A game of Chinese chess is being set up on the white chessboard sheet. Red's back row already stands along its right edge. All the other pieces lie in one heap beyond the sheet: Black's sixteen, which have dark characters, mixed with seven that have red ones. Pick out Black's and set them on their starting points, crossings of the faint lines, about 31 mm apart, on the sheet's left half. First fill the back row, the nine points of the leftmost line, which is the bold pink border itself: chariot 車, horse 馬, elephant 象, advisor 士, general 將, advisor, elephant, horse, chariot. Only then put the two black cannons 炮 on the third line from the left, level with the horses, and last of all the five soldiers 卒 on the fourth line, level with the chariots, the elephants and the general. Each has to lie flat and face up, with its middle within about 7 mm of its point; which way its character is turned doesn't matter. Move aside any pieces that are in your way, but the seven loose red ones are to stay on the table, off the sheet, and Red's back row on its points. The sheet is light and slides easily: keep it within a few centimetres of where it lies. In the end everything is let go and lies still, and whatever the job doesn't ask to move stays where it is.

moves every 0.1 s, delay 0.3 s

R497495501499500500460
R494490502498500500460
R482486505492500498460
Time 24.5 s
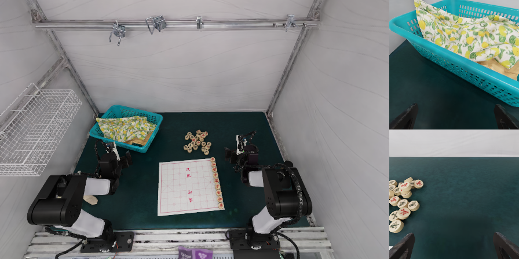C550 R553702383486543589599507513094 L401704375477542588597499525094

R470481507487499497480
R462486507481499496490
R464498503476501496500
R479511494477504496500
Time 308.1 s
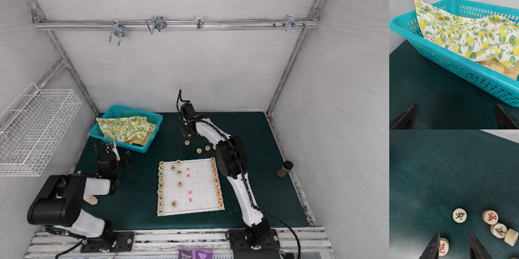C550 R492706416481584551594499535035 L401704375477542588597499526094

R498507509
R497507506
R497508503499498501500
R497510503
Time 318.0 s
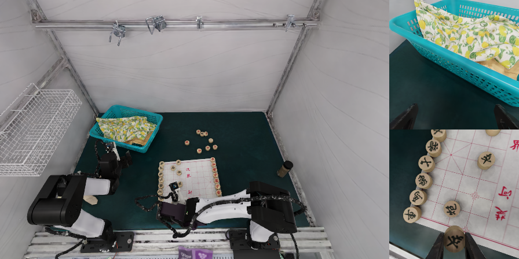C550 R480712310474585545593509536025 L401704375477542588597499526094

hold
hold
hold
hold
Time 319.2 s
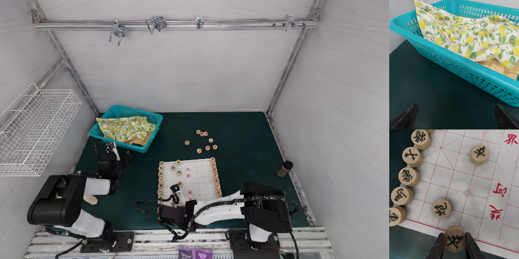C550 R483717311480586548594502535025 L401704375477542588597499526094

hold
hold
hold
hold
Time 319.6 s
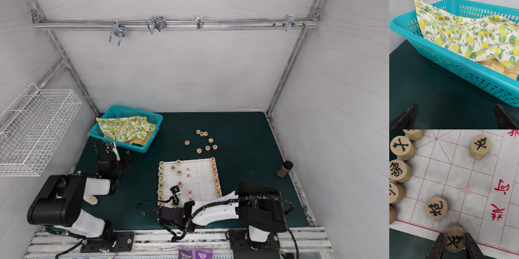C550 R484719311483586547594500535025 L401704375477542588597499526094

hold
R501501500500500499516
R500501500500500499516
R500500499500500499511
R500499500
hold
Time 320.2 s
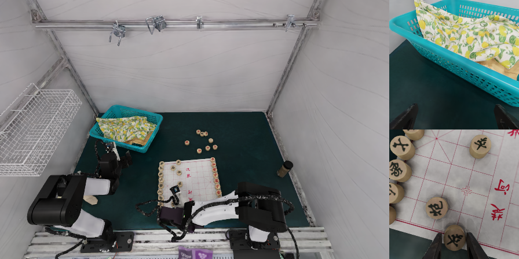C550 R484720311483586547594499535040 L401704375477542588597499526094

hold
R496489500500500504500
R493479501501500508500
R489465502502500512494
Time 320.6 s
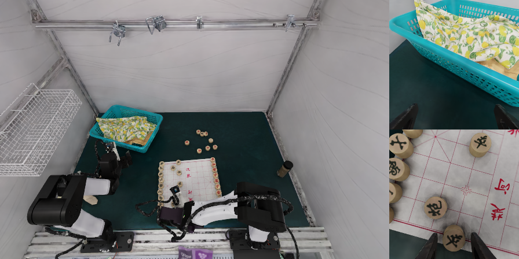C550 R484720311483587547594499535040 L401704375477542588597499526094

R487453503502500516494
R493457514502497513500
R499465524503495509500
R505477535503491505500
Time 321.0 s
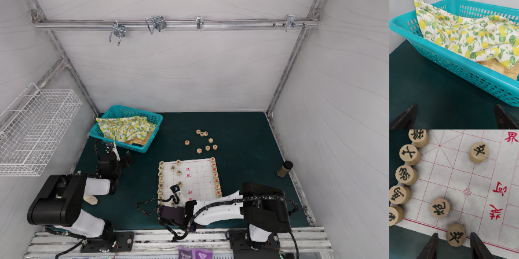C550 R483713311477585548593506535035 L401704375477542588597499526094

R507484538503487504500
R507488537504484504500
R503488536505482506500
R500486536505481507500
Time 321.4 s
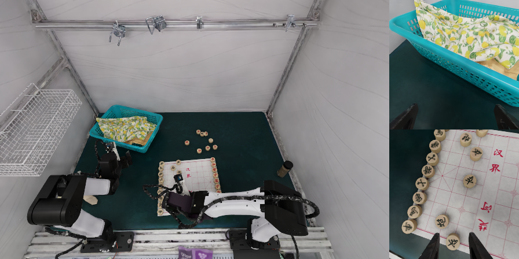C550 R486705322471581550593510536035 L401704375477542588597499526094

R498485537506480508500
R493485526505482508500
R493486526506481509500
R494486529507481509500
